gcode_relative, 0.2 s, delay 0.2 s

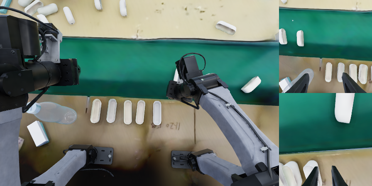R 277 -123 89, 17 14 -97, -16 -97 -17, 24. L 276 242 297, 48 4 -88, 7 -100 -1, 59. Camera 103 16 702, 27 1 -96, 5 -100 0

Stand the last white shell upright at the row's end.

T1 G91 G1 X36.1 Y-28.1 Z-8.9 A7.1 B-0.6 C-2.3 S26.7
T2 G91 G1 X0.0 Y0.0 Z0.0 A0.0 B0.0 C0.0 S60.0
